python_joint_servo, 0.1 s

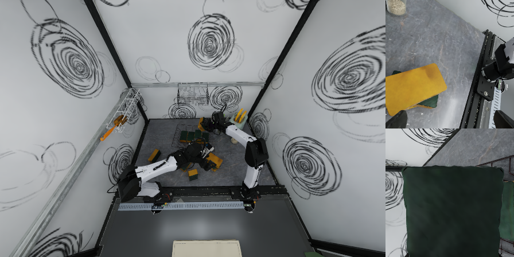R joints 22 110 90 -18 -25 60, 468 -28 207, 49 67 -56, -16 -56 -81, 52. L joints -57 76 52 -11 21 -13, 163 -59 204, 12 -83 -54, -86 -36 37, 89. Camera -129 65 889, 64 -1 -77, -2 -100 0
right.servo_j([0.392, 1.919, 1.568, -0.311, -0.434, 1.051])
right.gripper.move(0.052)
left.servo_j([-0.995, 1.325, 0.912, -0.201, 0.358, -0.221])
left.gripper.move(0.089)

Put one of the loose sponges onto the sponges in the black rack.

right.servo_j([0.421, 1.989, 1.707, -0.506, -0.310, 0.990])
right.gripper.move(0.019)
left.servo_j([-1.084, 1.331, 0.990, -0.400, 0.243, -0.016])
left.gripper.move(0.090)
